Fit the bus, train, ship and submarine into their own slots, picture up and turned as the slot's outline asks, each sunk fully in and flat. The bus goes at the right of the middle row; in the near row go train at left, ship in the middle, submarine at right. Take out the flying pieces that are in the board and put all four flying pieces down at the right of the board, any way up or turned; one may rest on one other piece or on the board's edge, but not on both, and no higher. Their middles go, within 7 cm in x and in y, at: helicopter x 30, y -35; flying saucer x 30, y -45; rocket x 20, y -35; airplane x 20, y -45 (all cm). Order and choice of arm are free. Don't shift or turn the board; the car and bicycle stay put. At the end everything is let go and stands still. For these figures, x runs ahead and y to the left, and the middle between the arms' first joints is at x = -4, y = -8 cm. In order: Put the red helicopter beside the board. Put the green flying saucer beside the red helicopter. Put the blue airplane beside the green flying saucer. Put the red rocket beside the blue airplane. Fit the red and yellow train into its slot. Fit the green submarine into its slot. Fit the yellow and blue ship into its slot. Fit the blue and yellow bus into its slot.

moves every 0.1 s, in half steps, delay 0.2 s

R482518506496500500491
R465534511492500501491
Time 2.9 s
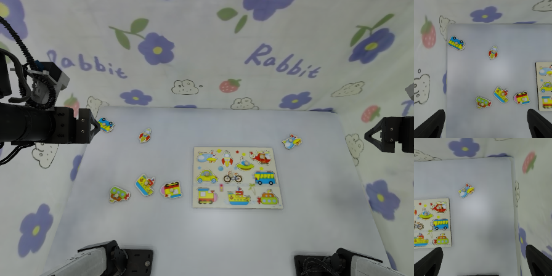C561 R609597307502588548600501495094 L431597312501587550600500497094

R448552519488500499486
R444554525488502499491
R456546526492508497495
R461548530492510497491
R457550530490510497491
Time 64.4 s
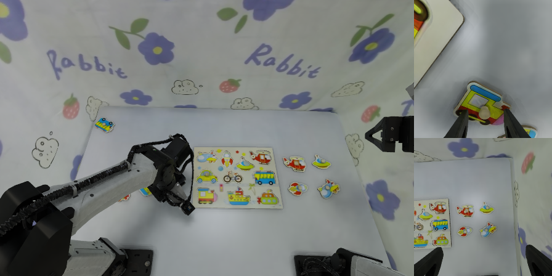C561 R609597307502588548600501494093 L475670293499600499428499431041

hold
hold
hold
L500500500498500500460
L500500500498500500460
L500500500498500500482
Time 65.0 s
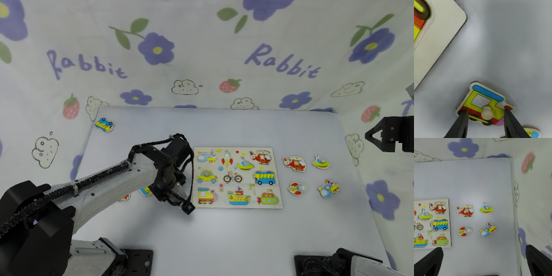C561 R609597307502588548600501494093 L475670293499600500428499431030

L500500500500500500490
L500500500500500500490
L500500500500500500490
L500488500
L500478500
L500464500
L500450500
L504444502502484498490
L504446500502468498490
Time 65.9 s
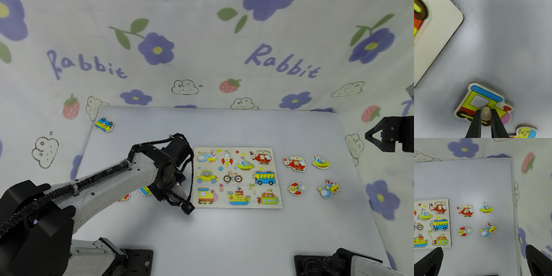C561 R609597307502588548600501494093 L475669293498600499428498431012

L504448498502454498490
L506450497504446498490
L510452497504442498490
L514452497504440498490
L518452496506438497490
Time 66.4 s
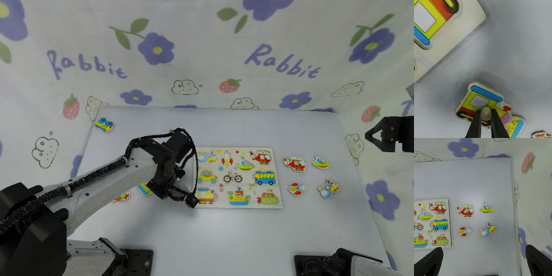C561 R609597307502588548600501494093 L475664293497600497445496417012

L520454496506438497490
L523458492504440498490
L525458492506440497490
L527462493506440495490
L527464491504438496490
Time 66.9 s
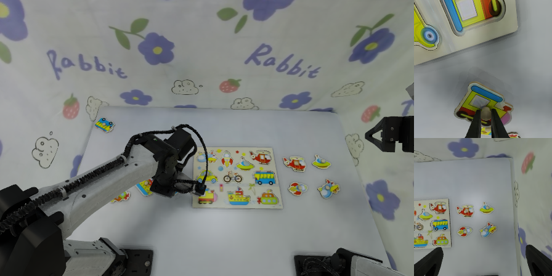C561 R609597307502588548600501494093 L477661294497600497474496404012

L529466493504438496490
L531468493504438496490
L533472491504440496490
L533474491502440496490
L533476491502440498490
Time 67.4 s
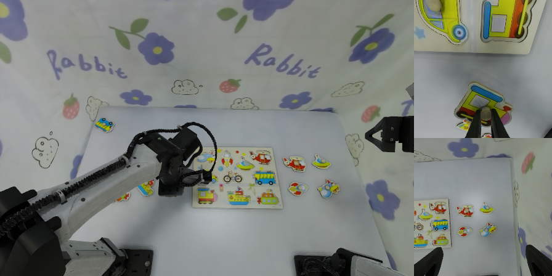C561 R609597307502588548600501494093 L481658293497600498512498401012

L533478493502438496490
L533482491500438498490
L533484491500438498490
L535484491500438496490
L535484491502438496490
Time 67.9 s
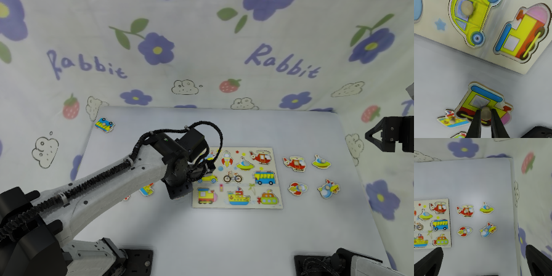C561 R609597307502588548600501494093 L484657293497600498545500411012

L535484491502438496490
L535484493502440496490
L535486493502440496490
L535486493500438496490
L537486490500438496490
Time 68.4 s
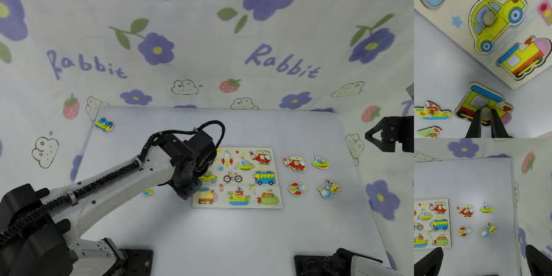C561 R609597307502588548600501494094 L488657292497600498570501429012

L537486490501438494490
L537486490501440494490
L537486490501440494490
L540488494501440494490
L541490492501438494490
